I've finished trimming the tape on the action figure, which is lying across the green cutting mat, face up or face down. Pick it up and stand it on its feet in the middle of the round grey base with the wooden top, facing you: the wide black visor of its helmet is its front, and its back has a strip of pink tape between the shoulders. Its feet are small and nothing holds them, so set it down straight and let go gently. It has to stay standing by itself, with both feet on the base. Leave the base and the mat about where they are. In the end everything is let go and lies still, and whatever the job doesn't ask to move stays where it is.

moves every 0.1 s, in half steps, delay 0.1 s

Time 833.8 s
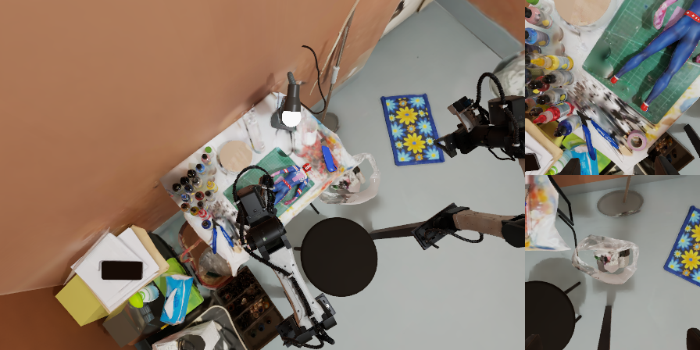C576 R638721337473589537585504552094 L492731286488592537591525468046

L519516566497540517500
L521520568497542517500
L518514562499536516500
L525520566497538517500
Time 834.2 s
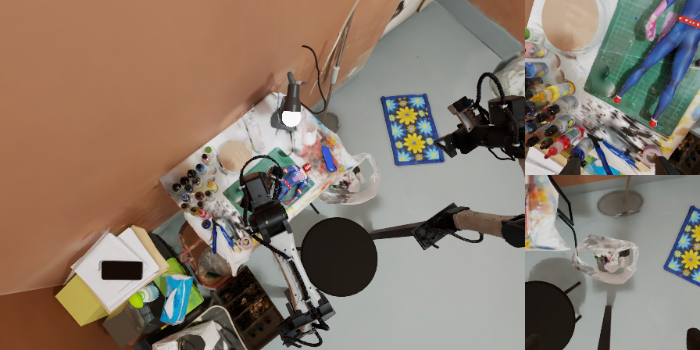C576 R638721337473589537585504552094 L496736296490592537582529451046

L526524567497542517500
L524516562499536516500
L529524562497538514500
L533530563496542516500
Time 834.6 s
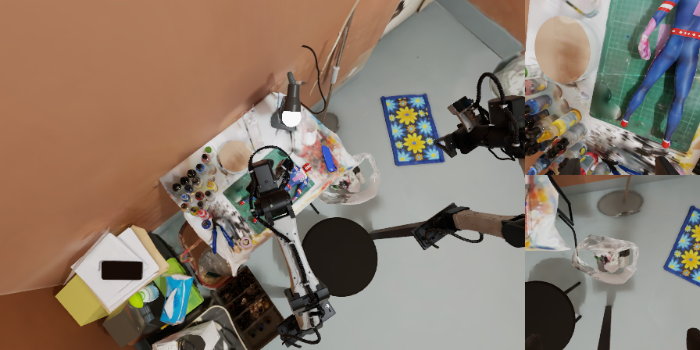C576 R638721337473589537585504552094 L500741304491593536570532437046

L529524556497538514500
L536532560496540516500
L539534560497540517500
L536530555499536516500
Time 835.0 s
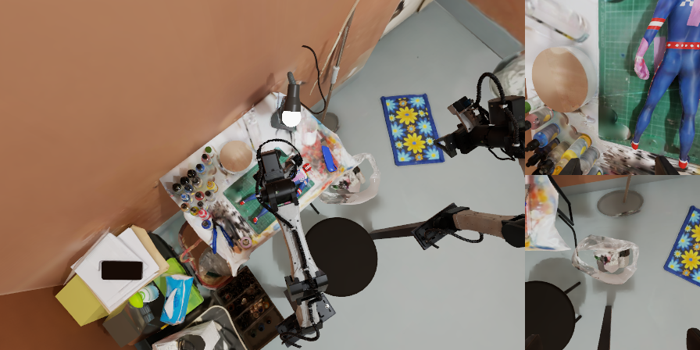C576 R638721337473589537585504552094 L505746312492593536558534425046

L539532552497536514500
L535530548497534514500
L532526545499532513500
L530526538497530511500
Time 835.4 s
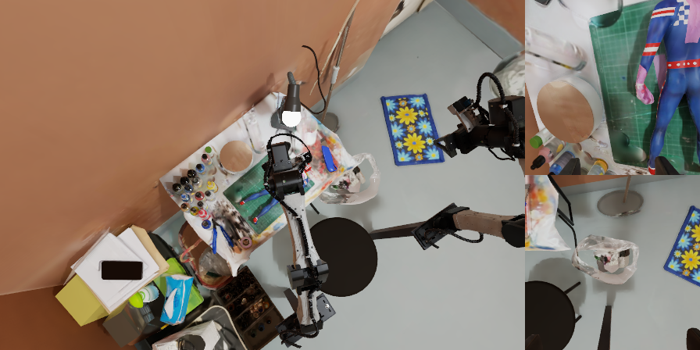C576 R638721337473589537585504552094 L511751319493593535542535416046

L526522531499526510500
L522516527500522508500
L519514521499518507500
L517514520499516507500
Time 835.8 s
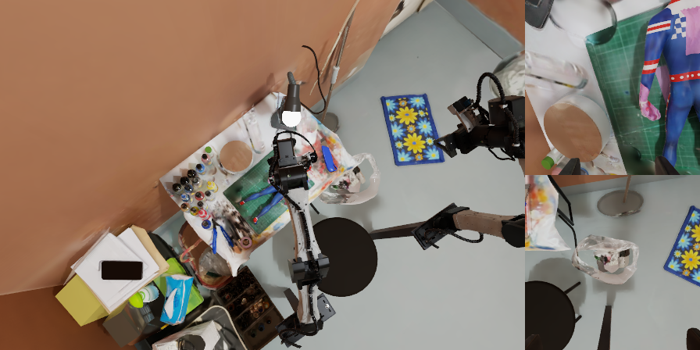C576 R638721337473589537585504552094 L515754323493593535532536412046

L517516520499514507500
L517518517497512506500
L516516518499512504500
L514514517499512504500
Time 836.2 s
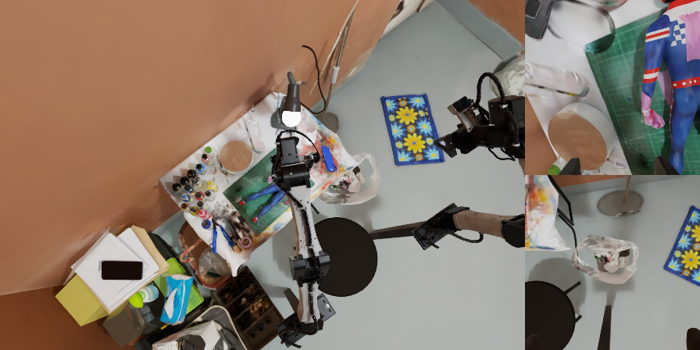C576 R638721337473589537585504552094 L517756325493593535526536410046

L510510513499510504500
L507504510500508503500
L507502507500506503500
L507504507
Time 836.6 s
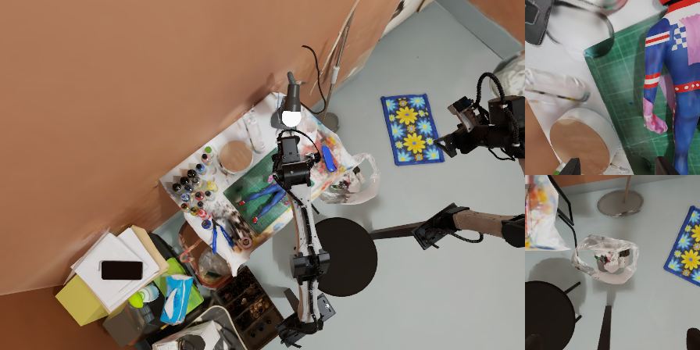C576 R638721337473589537585504552094 L517757326494593535524536410046

L507504507
L507504507
L506504506
L506504506
L507504507
L506504506
L506504506
L507504507
L507504507
L506504506
L507504507
L506504506
L506504506
L507504504
L507504504
L506504506
L506504506
L507504504
L507504504
L507504504
L507504504
L506530506496504501500
L506554506492504500500
L504584504484502499500
L506606500479502499500
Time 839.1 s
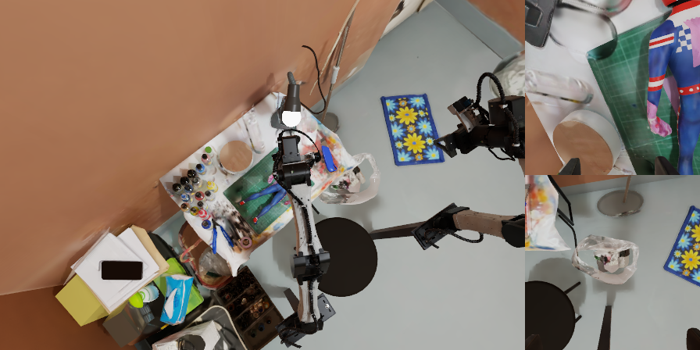C576 R638721337473589537585504552094 L517760327494593535523536409046

L506602497479502499500
L506592494482502499500
L506574494484502499500
L506564497487502499500
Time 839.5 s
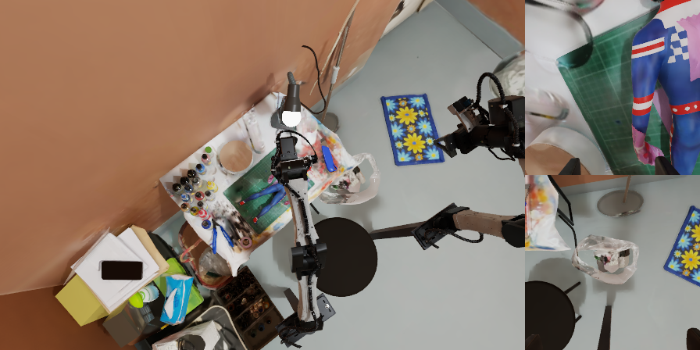C576 R638721337473589537585504552094 L517771327494596528523528407046

L506560494487502499500
L507558493487502499500
L507550490487502499500
L507542490487502499500
